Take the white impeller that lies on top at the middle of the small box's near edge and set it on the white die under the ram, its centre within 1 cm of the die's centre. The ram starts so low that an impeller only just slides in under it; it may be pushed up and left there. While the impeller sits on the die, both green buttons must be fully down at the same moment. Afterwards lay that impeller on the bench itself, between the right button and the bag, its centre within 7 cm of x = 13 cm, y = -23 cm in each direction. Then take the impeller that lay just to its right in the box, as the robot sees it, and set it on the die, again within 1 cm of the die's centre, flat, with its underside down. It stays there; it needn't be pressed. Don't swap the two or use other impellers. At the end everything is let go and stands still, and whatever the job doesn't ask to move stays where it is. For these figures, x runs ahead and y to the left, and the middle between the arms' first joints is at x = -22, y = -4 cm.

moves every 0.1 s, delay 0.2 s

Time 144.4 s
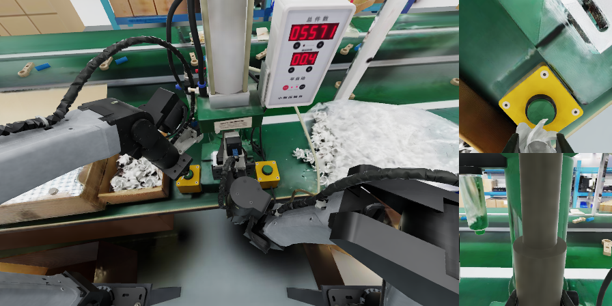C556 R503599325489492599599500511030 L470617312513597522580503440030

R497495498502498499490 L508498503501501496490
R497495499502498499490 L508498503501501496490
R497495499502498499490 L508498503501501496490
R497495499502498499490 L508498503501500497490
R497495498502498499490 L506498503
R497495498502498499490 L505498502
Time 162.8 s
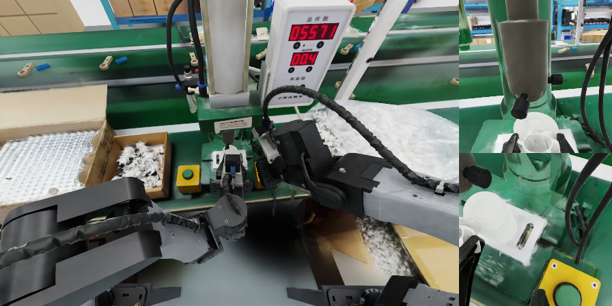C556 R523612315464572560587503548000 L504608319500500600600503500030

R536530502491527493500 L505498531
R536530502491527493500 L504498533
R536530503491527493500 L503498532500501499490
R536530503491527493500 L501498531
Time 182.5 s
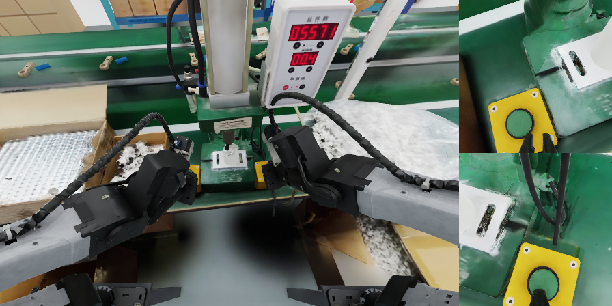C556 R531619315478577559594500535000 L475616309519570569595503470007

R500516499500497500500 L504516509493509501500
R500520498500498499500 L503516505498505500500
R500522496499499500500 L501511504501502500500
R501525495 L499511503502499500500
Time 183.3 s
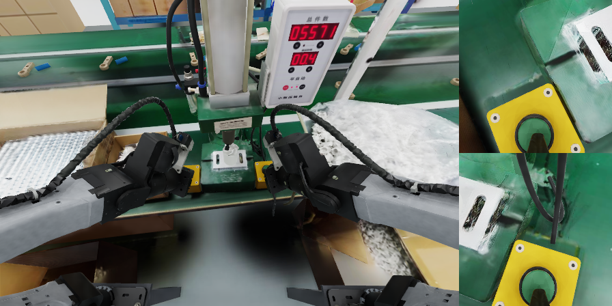C556 R532623315477576561593500536000 L472623313523580556593500462000

R501516493496499498500 L495511494497500503500
R501516493496499498500 L495511494497500503500
R501516493496499498500 L495511494497500503500
R501516493496499498500 L495511494497500503500
R501516493496499498500 L495511494497500503500
R501516493496499498500 L495511494497500503500
R501516493496499498500 L495511494497500503500
R501513493496499498500 L495511494497500503500
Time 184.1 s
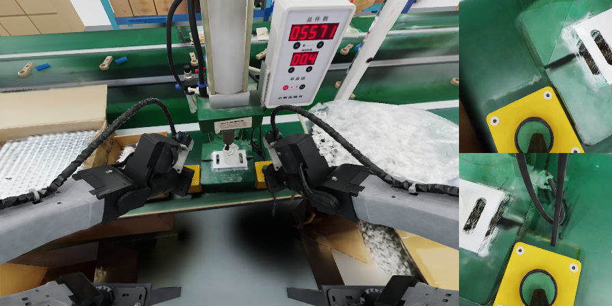C556 R532623316476575561593500536000 L473623313524579557593500462000

R502513493496499498500 L495511494496500503500
R503513493496499497500 L495511494496500503500
R503513492496499497500 L495511494496500503500
R503513492495499497500 L495511494496500503500
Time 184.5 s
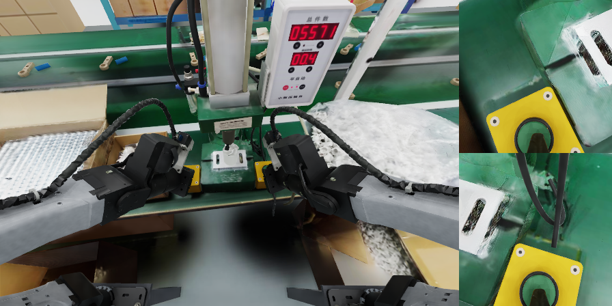C556 R531623316476575562593500536000 L473623313524579557593500462000

R504513492495499497500 L495511494496500503500
R504513492495499497500 L495511494496500503500
R503513492495499497500 L495510494496500503500
R503513492495499497500 L495510494497500503500
R503513492495499497500 L495510494497500503500
R504509491495500497500 L494507493495500504500
R506505491494501496500 L492505491494499504500
R506499489497503497500 L489498490492497505500
R507493487499504497500 L486491488491496506500
R501478486508506501514 L477484486487489506514
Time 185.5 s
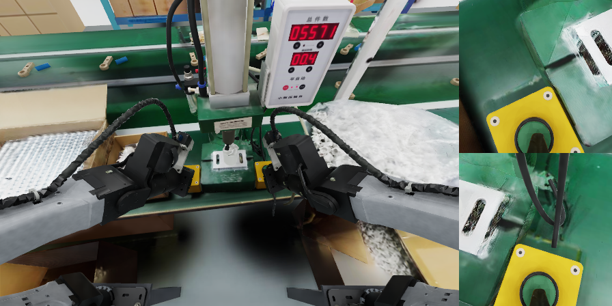C556 R531623316476575562593500536000 L472623313523579556593500462000

R493462488517507506513 L470478486485482506506
R481451489528508511532 L463472493485474503522
R472442495536510516522 L459468499486468501516
R464438503540511519531 L455484500486468500530
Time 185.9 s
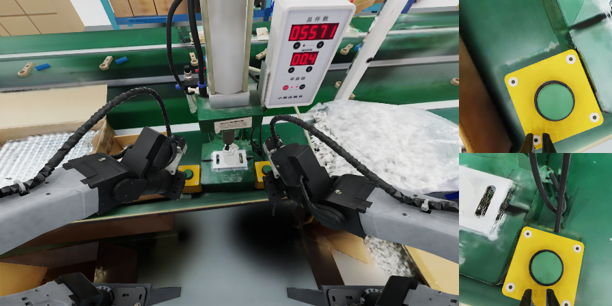C556 R531621310478572566594497534018 L465623307511590542596502471011

R460433511542511520520 L454501498486471500519
R461441522537511519519 L463509503492481500515
R463454527532511516509 L476506513500489498506
R468468532524508512505 L484505513503495500500
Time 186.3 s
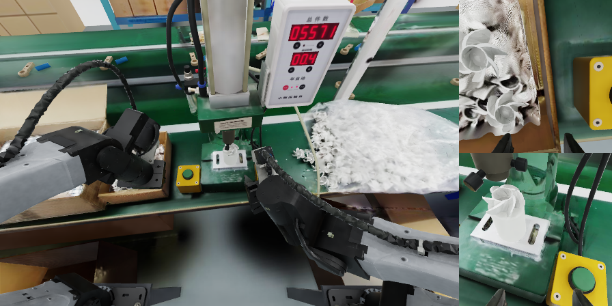C556 R518611306473546585595496532055 L451621306498596528600501502043

R467471535519505511500 L488505510504497501500
R472470537515503511500 L497493512507499501500
R477473536511502509500 L500486515508499500500
R487477533508502507500 L501485514508500500500
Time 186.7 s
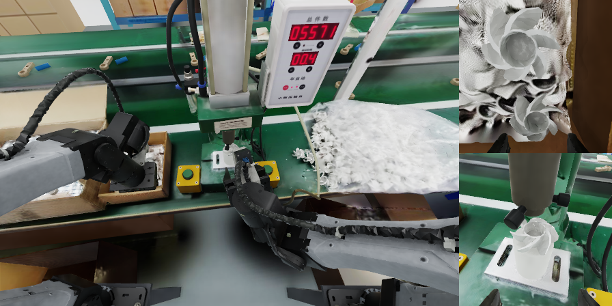C556 R507612314475530592596494528061 L444626305496598522599502510047

R490480528506501506500 L501485514508500500500
R492483521504500505500 L501485514508500500500
R493484517504500505500 L501485514508500500500
R496485511503500505500 L502485514508500500500
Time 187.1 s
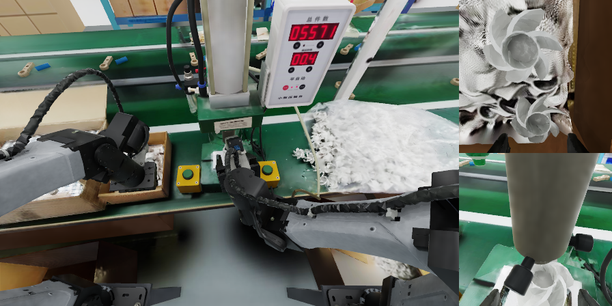C556 R504611322477526594597495525061 L444626305496597522599502510047

R498486507503501504500 L502485514508500500500
R498485506503501504500 L502486513507500499500
R498485505503501504500 L503486513507500499500
R498486505503501504500 L503486513507500499500
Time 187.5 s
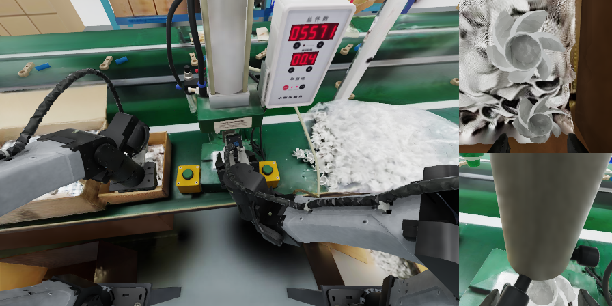C556 R504612324478526594597495524061 L444626305495597522599503510047

R498485505503501504500 L503486513507500499500
R498486505503501504500 L503486513507500499500
R498486505503501504500 L503486513507500499500
R498486505503501504500 L503487512507500499500
R498486505503501504500 L502489510506500499500
R498486505503501504500 L502493506504500499500
R498486505503501504500 L501495504
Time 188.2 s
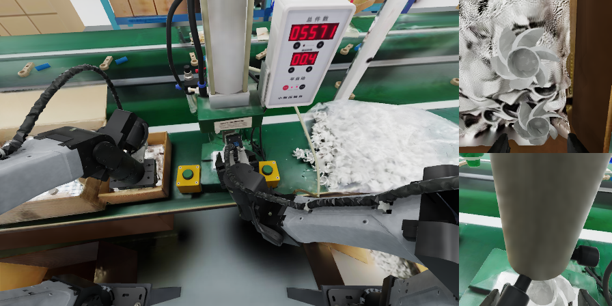C556 R504612324478526594597495524061 L444624307495597525599503510047

R499487505503501504500 L502496504
R500490503503501503500 L501496504
R500492502502500502500 L502496504
R500494501 L502496504
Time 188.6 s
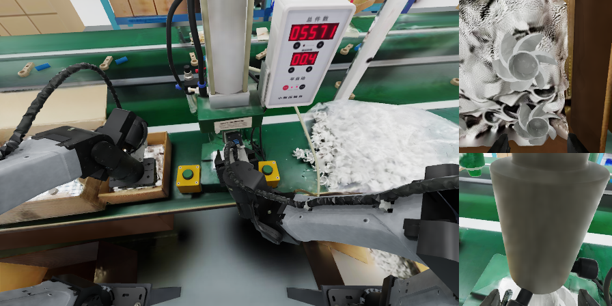C556 R503610325478524594597497524061 L444624308495596526599502511047

R500495501 L502496504
R500495500 L501496504
R500495500 L501496504
R499495500 L501496503
R499495500 L501497503
R499495500 L501497502
R499495500 L501497502
R499495500 L501497502
R499495500 L501497502
R500496500 L501497502
R500496500 L501498502
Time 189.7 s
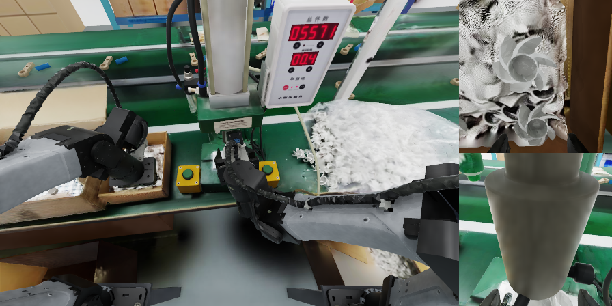C556 R504609325478523595597498524061 L444623308495596527599502511047

R500497500 L501498502
R500497500
R500497500
R500497500
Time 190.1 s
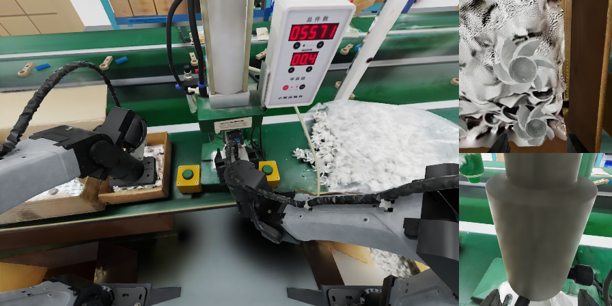C556 R504609325477523595597498524061 L444623309496596528599502511047

R500497500
R500497500
R500497500
R500497500
R500497500
R500498500
R500498500
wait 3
R499500499500500500460
R499500499500500500460
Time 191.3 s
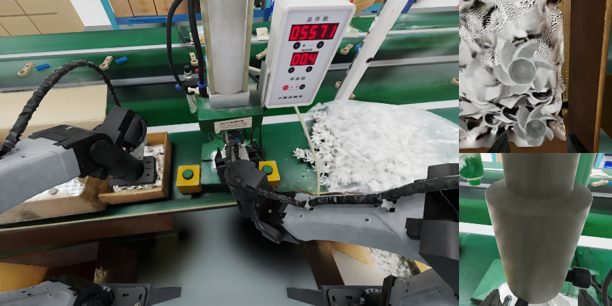C556 R504608326477523595597498524061 L444622309496596528599501510047

R499500499500500500460
R501504499499501499470
R501504499499501499470
R501504499499501499470
